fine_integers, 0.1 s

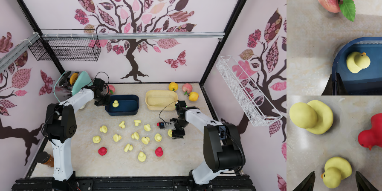R 279 -244 31, 1 20 -98, 100 -3 1, 71. L 501 205 51, 34 -10 -93, 2 -99 12, 6. Camera -64 -53 796, 65 -1 -76, -2 -100 0
27896,-24433,3080,-21514,-20856,-2279,7127,50134,20510,5076,29846,610,5251,574

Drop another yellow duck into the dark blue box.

28267,-24085,1986,-21566,-20748,-2223,7166,50129,20511,5073,29857,616,5229,12
